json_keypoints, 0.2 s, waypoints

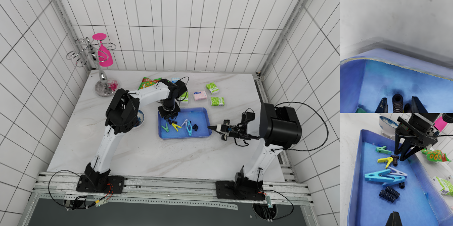R 285 -193 52, 26 95 -18, 88 -15 46, 0. L 351 17 24, 1 -1 -100, 41 -91 1, 28. Camera -176 -15 833, 57 3 -82, 5 -100 -1
{"right": {"points": [253.2, -306.6, 73.5, 276.0, -191.3, 47.2, 293.5, -194.4, 56.4]}, "left": {"points": [350.0, 18.1, 144.3, 360.4, -4.9, 24.5, 340.9, 38.8, 24.0]}}

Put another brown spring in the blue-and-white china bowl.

{"right": {"points": [252.1, -305.8, 68.4, 275.5, -192.2, 36.0, 293.2, -195.1, 44.8]}, "left": {"points": [349.3, 19.9, 137.5, 358.8, -2.2, 17.6, 339.7, 40.4, 17.3]}}
